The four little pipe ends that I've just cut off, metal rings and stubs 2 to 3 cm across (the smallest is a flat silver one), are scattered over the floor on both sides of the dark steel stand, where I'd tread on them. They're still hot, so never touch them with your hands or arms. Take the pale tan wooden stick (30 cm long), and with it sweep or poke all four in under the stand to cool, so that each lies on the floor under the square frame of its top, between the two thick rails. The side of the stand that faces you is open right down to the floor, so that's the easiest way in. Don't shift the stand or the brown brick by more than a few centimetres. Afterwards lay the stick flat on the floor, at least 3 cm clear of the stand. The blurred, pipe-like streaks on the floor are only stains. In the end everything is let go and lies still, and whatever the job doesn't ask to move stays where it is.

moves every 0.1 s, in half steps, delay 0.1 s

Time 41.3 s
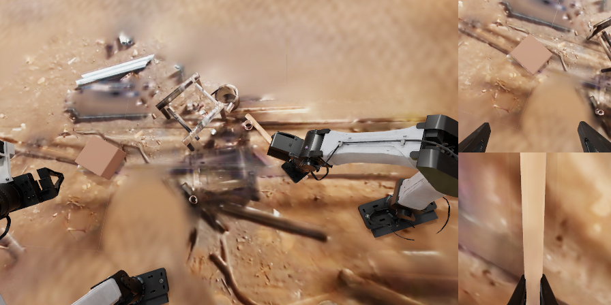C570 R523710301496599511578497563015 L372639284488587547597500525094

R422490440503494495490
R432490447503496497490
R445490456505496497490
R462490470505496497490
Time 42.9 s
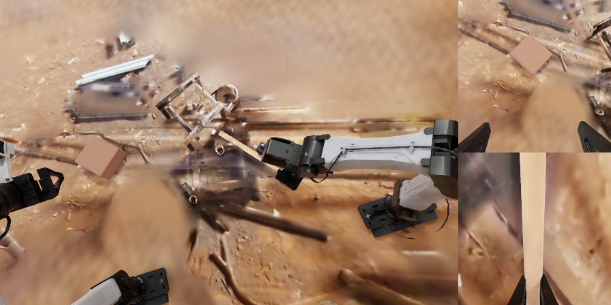C570 R518705300484598508555502584015 L372639284488587547597500525094

R503532505495492497490
R509526504499498494490
R513510507504502491490
R506496508505502495490
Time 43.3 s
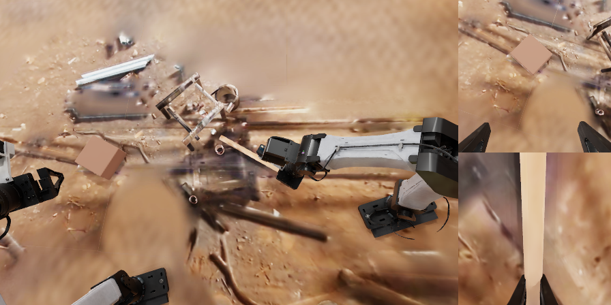C570 R519709299487599506553502584015 L372639284488587547597500525094

R504492509
R502492511
R502492511
R500492510
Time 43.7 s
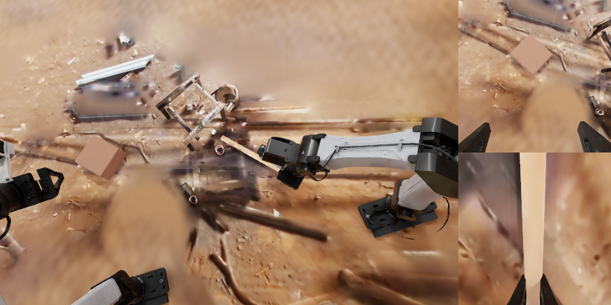C570 R520709300488599507554501584015 L372639284488587547597500525094

R500492510
R500492510
R500492510
R500492510
R498492508
R497492505
R497494503
R500496502
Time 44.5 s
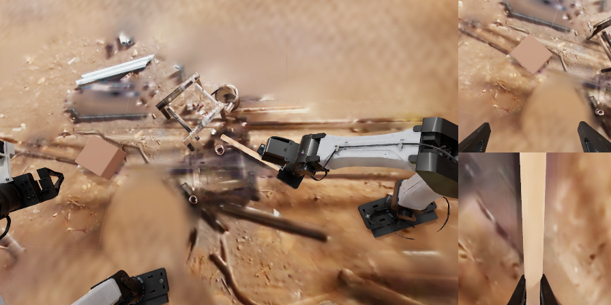C570 R520709300488599508554500584015 L372639284488587547597500525094

R498496501
R498496501
R498496501
R498496501
